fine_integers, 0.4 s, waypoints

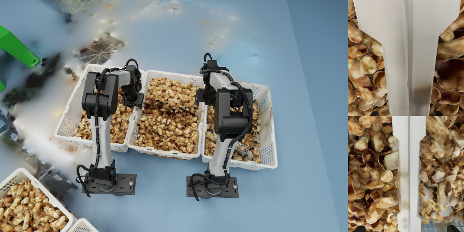R 365 -196 253, 8 -1 -100, -13 -99 0, 70. L 400 154 159, 0 -9 -100, -14 -99 9, 47. Camera -162 -36 1075, 49 -1 -87, 3 -100 2
36495,-19619,25292,31233,-2046,1281,6986,39954,15373,15870,30487,-2082,91,4663

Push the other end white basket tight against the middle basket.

36497,-19619,25294,31235,-2037,1313,6960,41508,15665,25007,30702,-2010,1100,6990
